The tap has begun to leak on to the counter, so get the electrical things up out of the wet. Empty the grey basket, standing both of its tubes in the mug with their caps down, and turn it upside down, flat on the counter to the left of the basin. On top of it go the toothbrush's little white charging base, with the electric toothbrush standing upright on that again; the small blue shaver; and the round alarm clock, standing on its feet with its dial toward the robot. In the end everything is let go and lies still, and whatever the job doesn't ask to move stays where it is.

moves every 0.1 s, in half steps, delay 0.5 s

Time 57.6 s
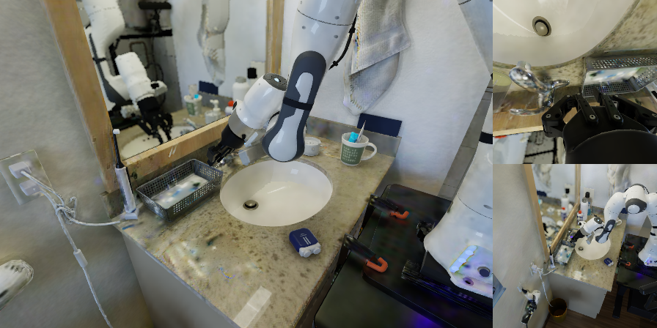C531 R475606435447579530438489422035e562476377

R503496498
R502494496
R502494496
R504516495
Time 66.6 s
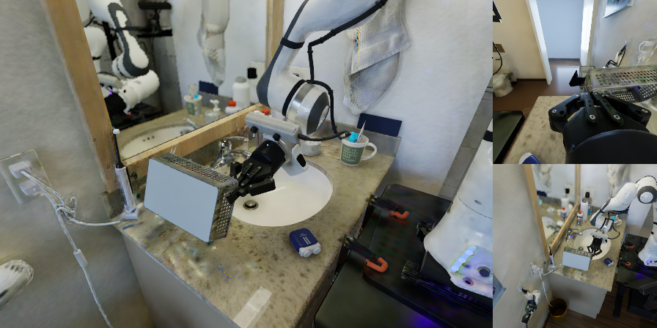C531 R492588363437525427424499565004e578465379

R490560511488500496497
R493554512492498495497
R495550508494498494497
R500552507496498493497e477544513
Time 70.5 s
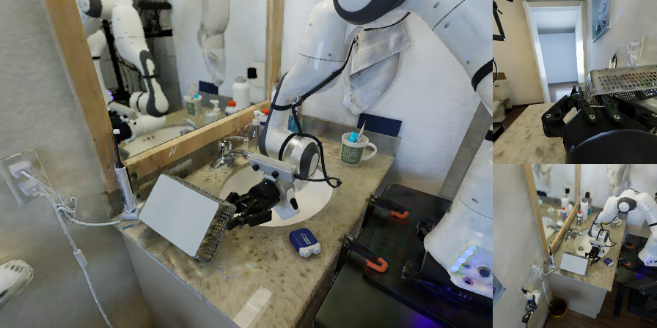C531 R488604362432494427427508568035e565493398

R522552531521486499500
R526568536528484496500
R528580536532484491500
R528586532533486488500
R530584531535486484500
R532580531536488481500
R537564535534488483500
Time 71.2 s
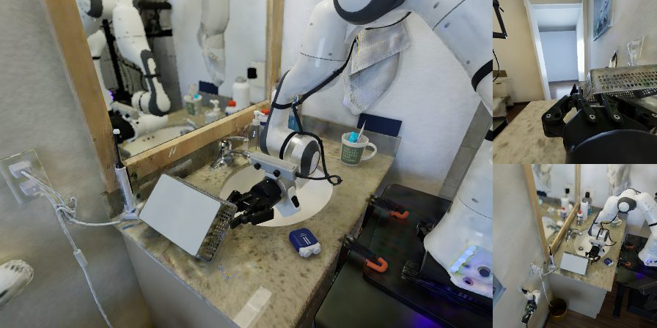C531 R490606366433499426426506567035e566493398

R537546538531488482500
R535530535526490485500
R533518529521490489500
R532512520515490490500
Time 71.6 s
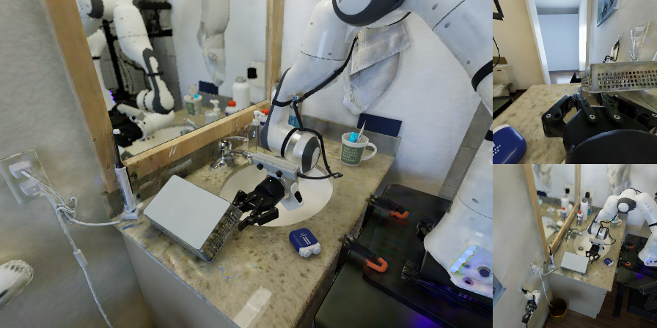C531 R495616372435514425425504566035e566492398

R531510515512492492500
R527510511509492492500
R525512510507492493500
R524512508507492493500
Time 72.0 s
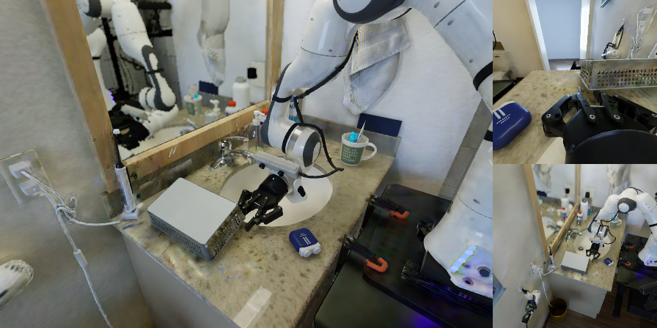C531 R498621379437526427424501565035e566490396

R523512509507492493500
R522510507507492493500
R518510505508492495500
R516510502507492496500
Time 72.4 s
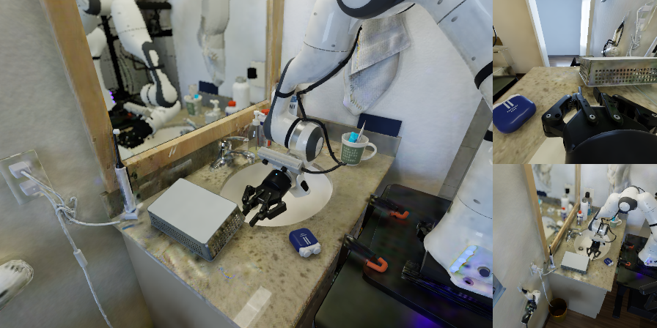C531 R501621382438529427424500565035e567489396

R513512498507492496500
R514512496507492496500
R514514496506492494500
R512514497507492496500
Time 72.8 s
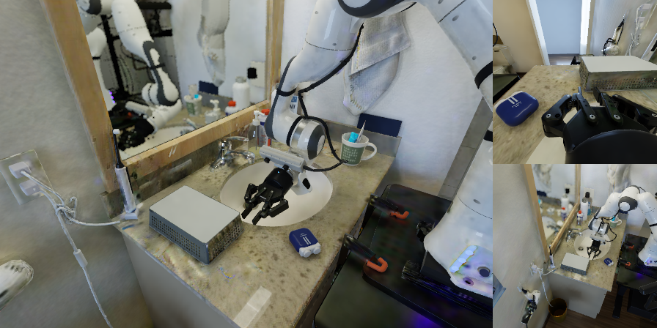C531 R503621383438531428424501565035e567488396

R509510496505494497500
R505506497503494498500
R501504497
hold
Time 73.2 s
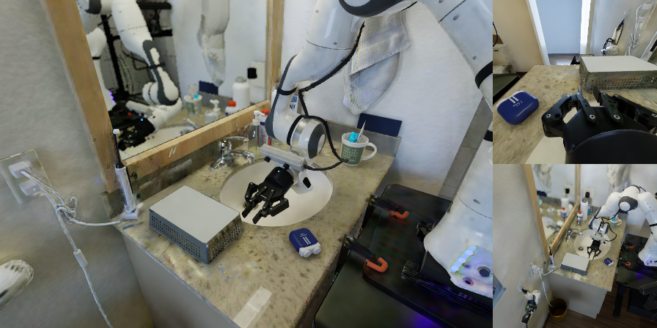C531 R503621384439531428424500565035e567488396

hold
hold
R498502504
R498502504
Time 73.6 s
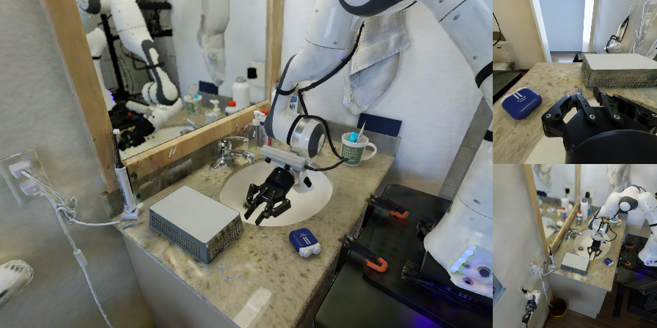C531 R505622383442534426422500562035e567488395

hold
hold
hold
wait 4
R518462495511496491500
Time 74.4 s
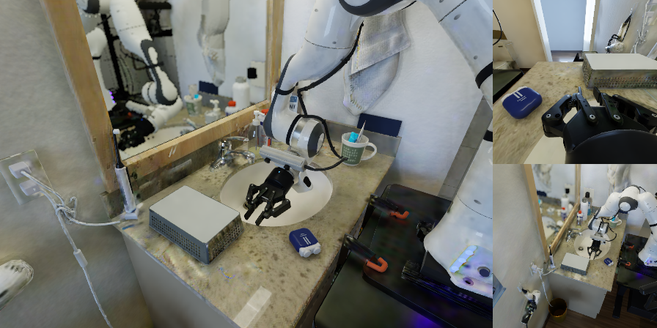C531 R504622383442534426421500562035e567487395

R535424491524490482500
R547394488535486477500
R553372479541484475500
R556386468545480480540
R560412461545478485540
R563450457544474490540
R563476457542472492538
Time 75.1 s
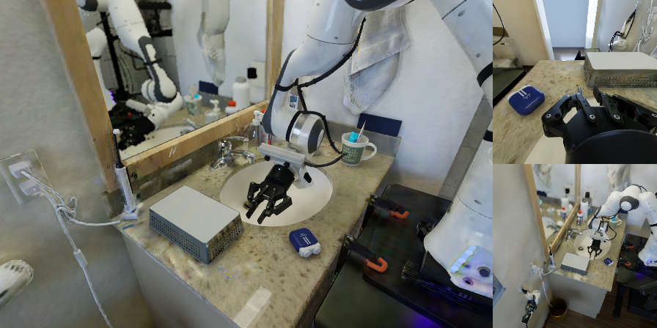C531 R507620384446540426419501559035e568483392

R560494461542470494529
R557498463542468494520
R553498463543468496511
R551496462541466497500
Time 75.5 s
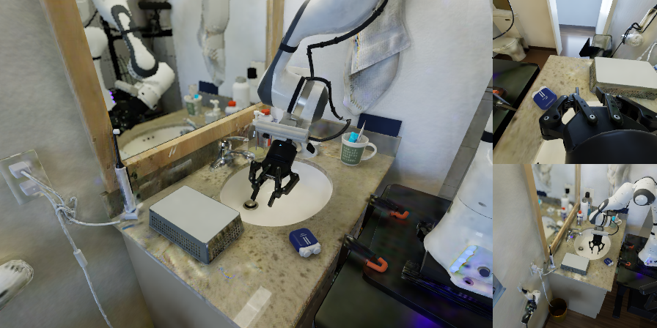C531 R512605382462563433412496547056e577464376

R551494462541466497500
R551492462541466497500
R553492463541466497500
R553492463541466497500
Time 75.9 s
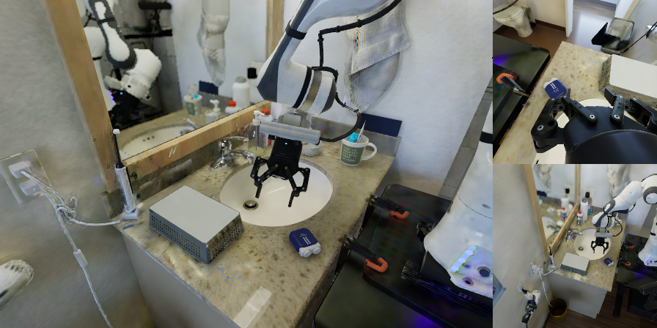C531 R518606379473576441406493533084e582458368

R554492465541466497500
R554492465541466497500
R554492465541466497500
R554494465539466498500
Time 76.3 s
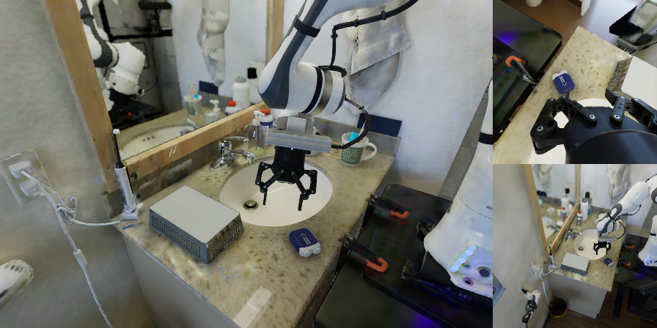C531 R524607375485588455401490514085e587454361

R554494465539466498500
R555496467539468498500
R545510473528476499500
R535520480516486502500
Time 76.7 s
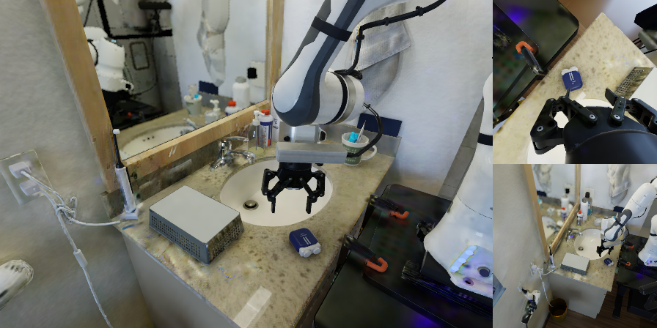C531 R529608372495596473400493494085e591451355

R527526490506494501500
R519528497
R515530497502496499500
R514530496
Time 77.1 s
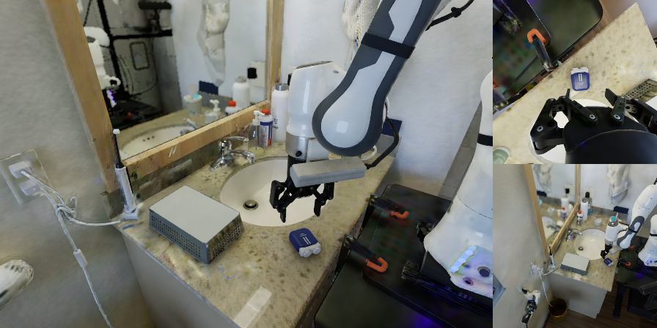C531 R535609367501600496404500473085e595450352

R514530496
R514528496
R512528497502498499500
R509520496
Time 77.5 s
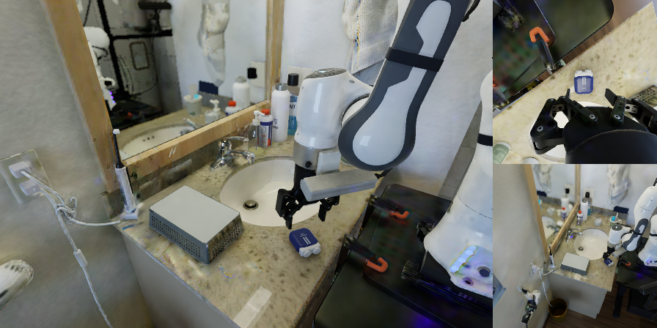C531 R537611366499600498404499472085e594450352

R509516496
R511510498
R509506499
R509504499
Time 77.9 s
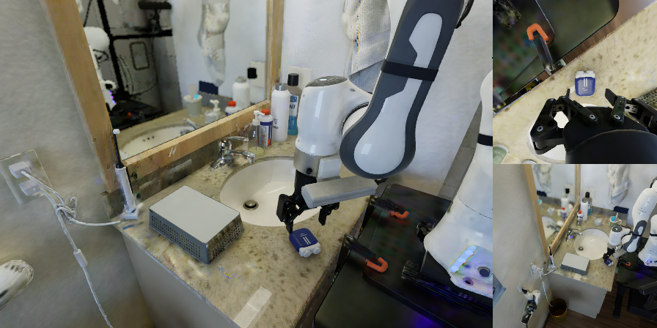C531 R537615366499600499404499471085e590452353

R509504499
R509504499
R507504500
R506502498
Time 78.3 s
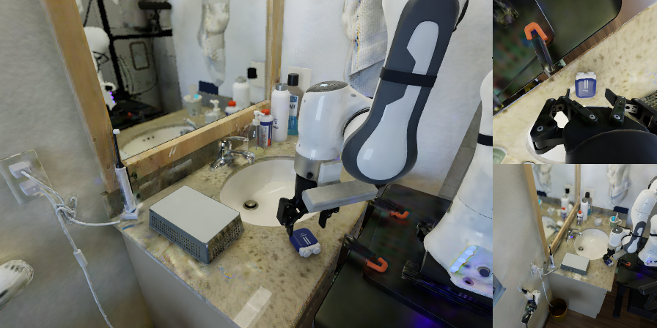C531 R537616366499600500404499471085e588452353

R504502499
hold
hold
hold
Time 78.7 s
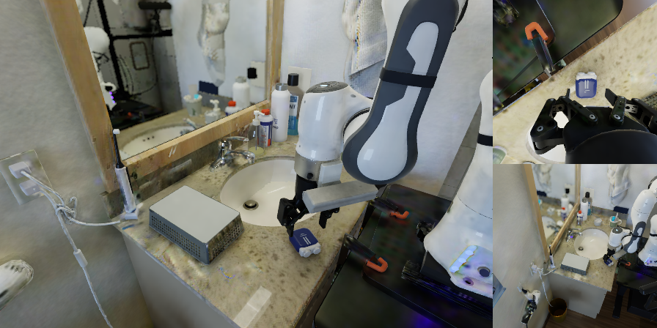C531 R538617366500600500405500470085e588453353

hold
hold
R497508502500494500500
R491518504500488500500
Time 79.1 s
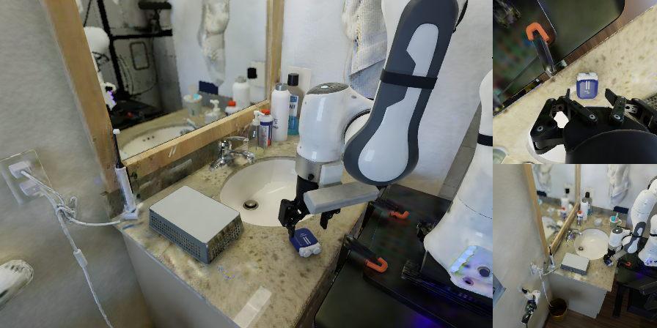C531 R538617366500600500405500470085e587453353

R493534504499488498500
R493546504499490498500
R492550505499492498500
R489550505
R489540505
R486530504
R486518504
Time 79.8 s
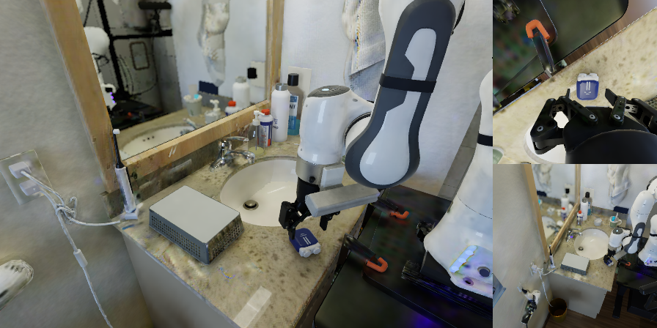C531 R539619366500600500406500467085e584454354

R486510504
R488506503
R489504502
R491504504
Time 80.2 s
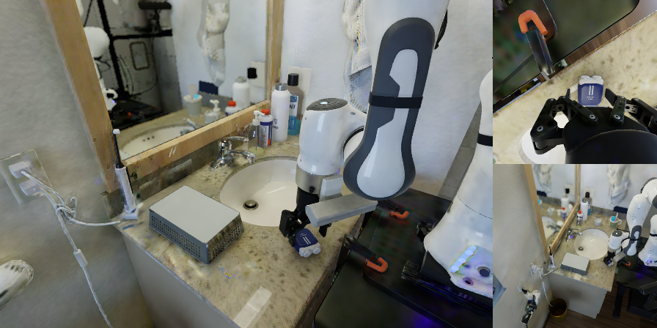C531 R539625366500600500406500466085e578458356

R492504503
R495504503499500498460
R498502501499502498460
R500502500499502498460
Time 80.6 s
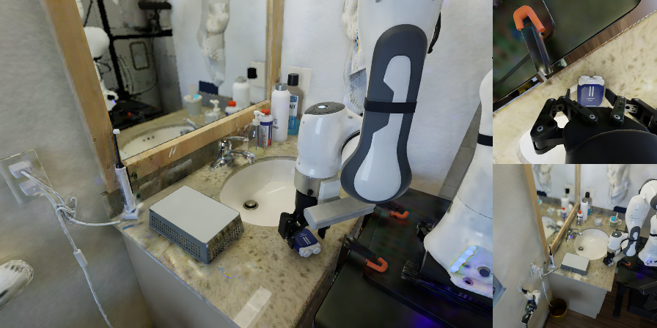C531 R539626366500600500406500466085e576459356

R503500498499502498460
R503498498500500500460
R504498499500500500460
R504498499502500499460
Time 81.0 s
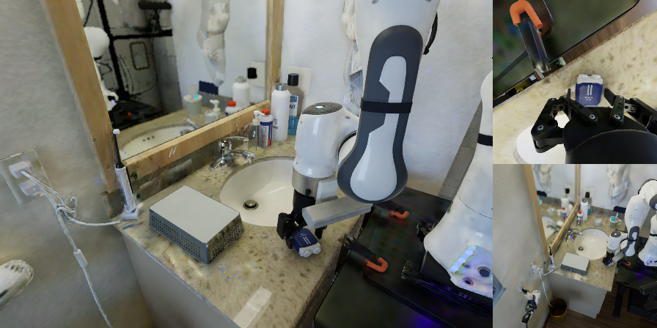C531 R537626367500600500407500464072e575459357

R504498499502500499460
R504498499
R504498499
R504498499
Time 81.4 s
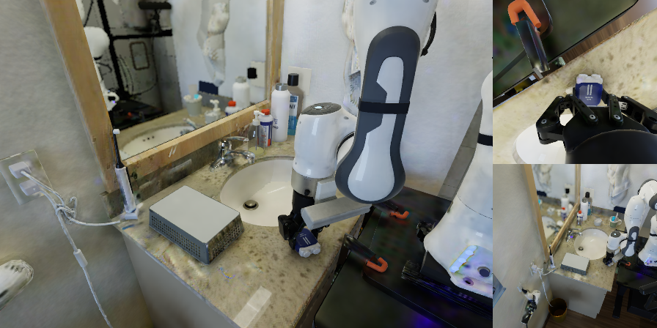C531 R537627366500600500406500465061e575459357

R504498499
R504474499
R504448499
R502424499
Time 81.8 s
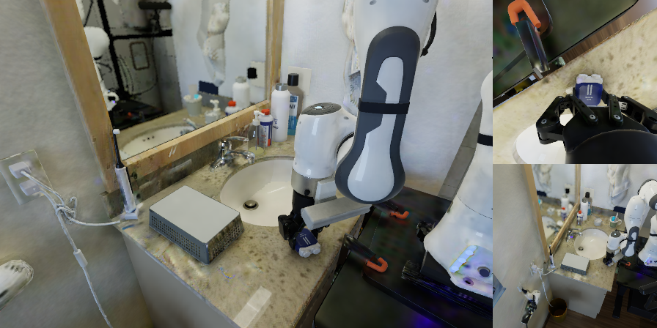C531 R537627366500600500406500465061e575459357

R499404498
R501418497
R504438495
R507462496
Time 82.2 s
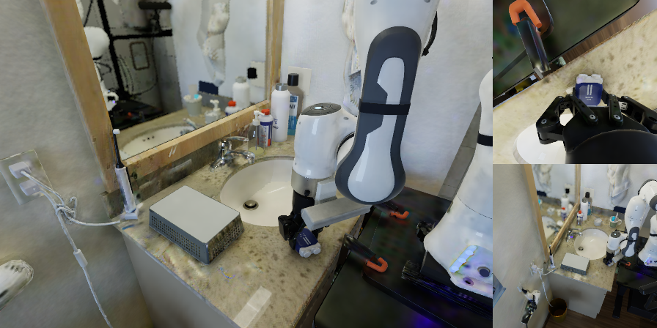C531 R538626366502600500407502464061e577458355

R506480498
R504486499
R501488502
R499488503
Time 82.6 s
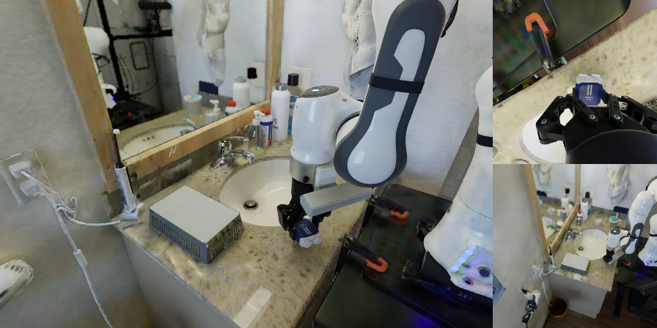C531 R537617367502600500407501464061e585453353

R498490501
R500494500
hold
hold
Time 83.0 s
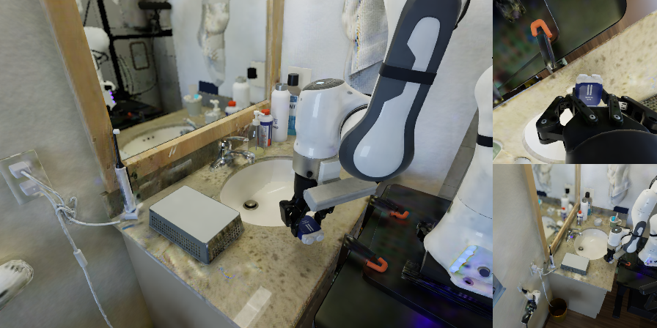C531 R537615366501600500407501464061e589452352

hold
hold
hold
R480466518499490498490
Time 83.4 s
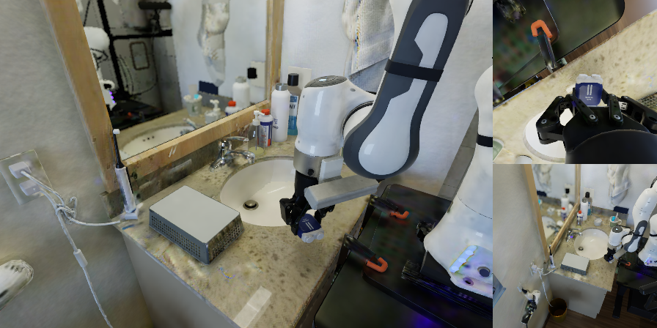C531 R537614366500600500406500465061e591451352

R460428531499482498490
R434420541498476501490
R412424545499472503490
R418446539499474503490
R414474532500474500490
R410496530499474498490
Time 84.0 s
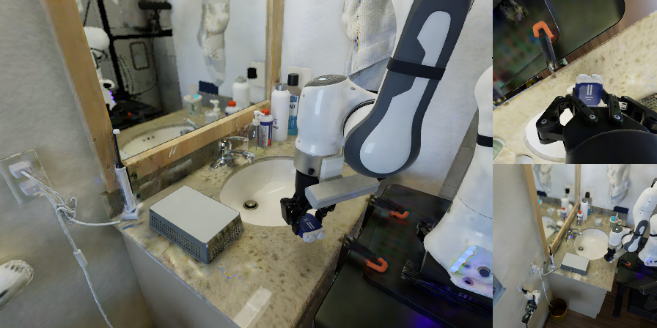C531 R537613366501600500407501463061e593451352

R401510531499474498490
R392520532498474497490
R388528530498476497490
R384530528498476497490
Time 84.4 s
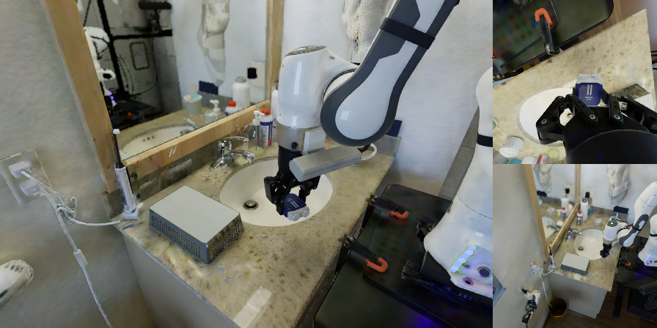C531 R526600372500600500412500453061e599449351

R382532524496476498490
R382532520495476496490
R381532518495476496490
R379532517493476497490
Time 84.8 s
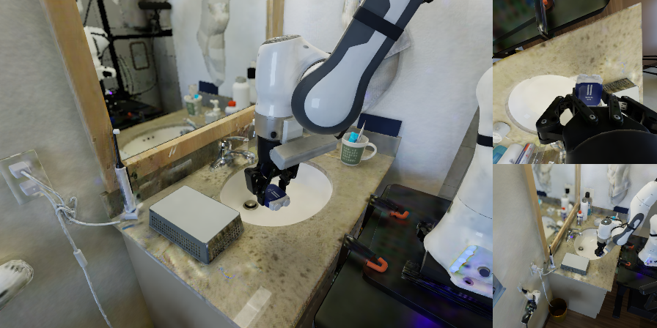C531 R515598376499600501416500445061e594450352

R379534517493474497490
R380536514493474497490
R380538514492476498490
R382538510492476498490
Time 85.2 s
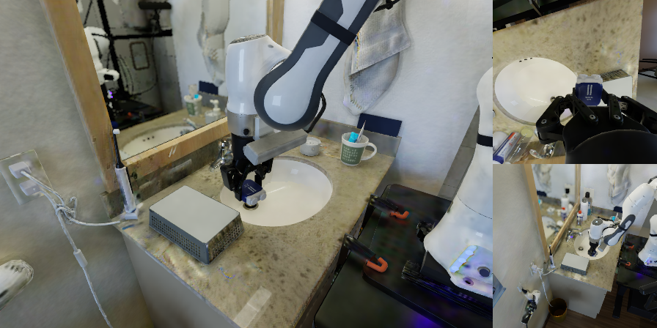C531 R501598382500600503422501437061e584454354

R392540506492478498490
R407540501492482498490
R429554494492486498490
R449564488492488498490
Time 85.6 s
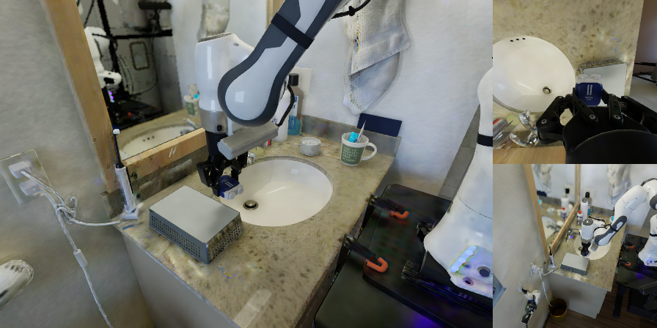C531 R485598387500600503430503429061e574460357

R461570485491490501490
R469568482491490501490
R469562482491492501490
R469558482492492503490
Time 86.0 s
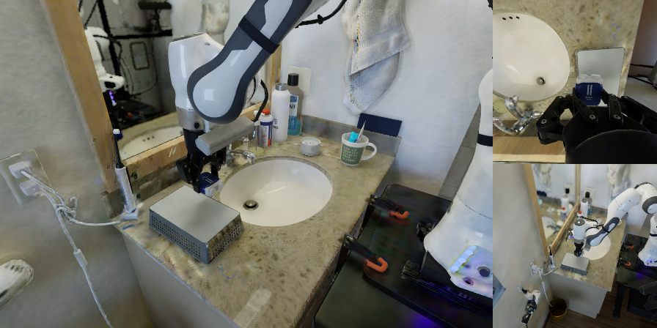C531 R474598390501600504435503424061e567465359

R468554480492494503490
R468554480493494504490
R468554480492494505490
R471550481492494505490
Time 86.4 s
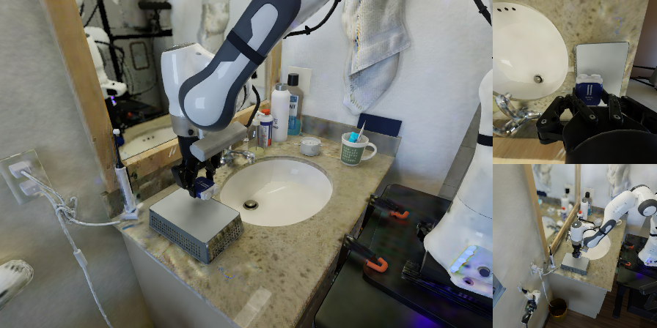C531 R472603391502600503437504423061e563469360

R472546480492494505490
R474540479493494504490
R474538479493494504490
R474536479493494504490
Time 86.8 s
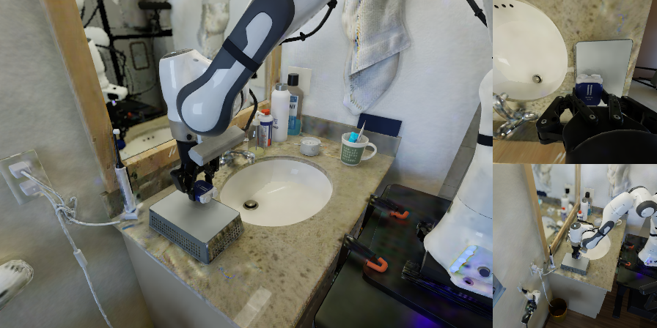C531 R471606391503600503437504422061e561470360

R477536479493494504490
R481534482493496504490
R485526488494496502490
R492514495
